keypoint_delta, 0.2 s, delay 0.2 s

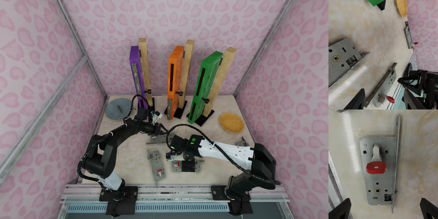R 122 793 262, -1 100 7, 2 -7 100, 94. L 2 742 415, 84 53 3, 52 -80 -30, 50. Camera 883, 0 78 63, 100 0 0

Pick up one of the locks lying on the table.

R503501497505499496502503496 L500500500499501498505495494
